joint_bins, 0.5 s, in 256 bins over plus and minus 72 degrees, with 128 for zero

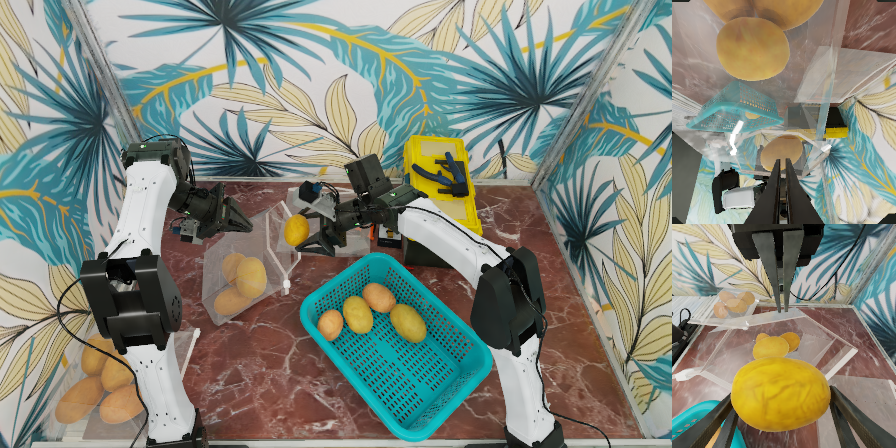R joints 33 126 115 -33 -45 -37, 398 116 212, 0 87 -49, 100 1 2, 81. L joints 7 115 117 -90 45 -86, 393 229 231, 8 -70 -71, 100 6 6, 4. Camera -118 68 875, 63 -3 -78, -1 -100 3

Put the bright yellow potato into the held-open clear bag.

134 147 140 139 132 132 127 128 128 128 128 128 129 0
